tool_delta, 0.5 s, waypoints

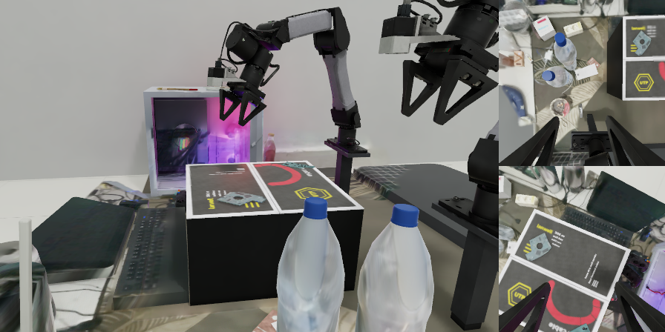R -43 134 886, -42 87 -27, -55 -1 83, 91. L 253 59 491, -41 91 -6, -16 -1 99, 69. Camera 507, 0 29 96, 100 -1 0

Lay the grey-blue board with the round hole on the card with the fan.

R531364613521504467501 L500500500500500500501
